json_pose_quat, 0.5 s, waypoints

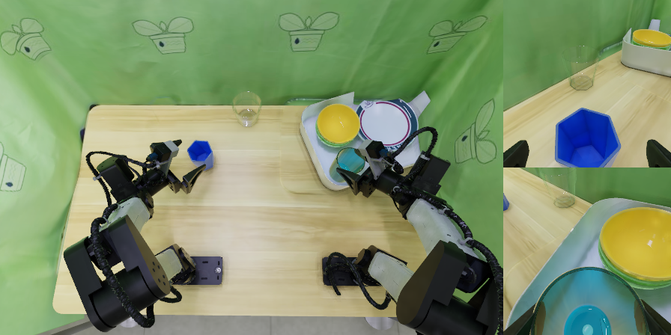R 274 -203 96, 62 64 -44, 71 -71 -3, 72. L 285 216 113, 68 -69 -23, -71 -70 1, 94. Camera 21 44 830, 31 1 -95, 1 -100 -1
{"right": {"position": [0.274, -0.203, 0.096], "rotation": [0.214, -0.788, -0.317, -0.483], "gripper": 0.072}, "left": {"position": [0.285, 0.216, 0.113], "rotation": [0.243, 0.725, -0.300, 0.570], "gripper": 0.094}}

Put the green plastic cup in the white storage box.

{"right": {"position": [0.278, -0.208, 0.097], "rotation": [0.203, -0.786, -0.320, -0.488], "gripper": 0.030}, "left": {"position": [0.284, 0.215, 0.113], "rotation": [0.246, 0.725, -0.299, 0.570]}}
